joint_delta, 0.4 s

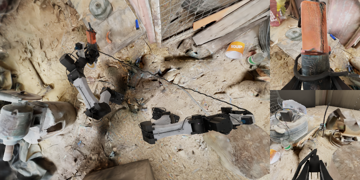R joints -58 60 55 -9 0 -1, 198 -544 335, 52 -82 -23, -84 -54 0, 21. L joints 54 61 58 -38 48 32, 267 384 264, 89 -3 -45, -2 -100 3, 52. Camera 158 -122 1091, -5 17 -98, 34 -92 -18

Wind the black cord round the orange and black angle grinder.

R615381521385447495479 L415379417546446408458
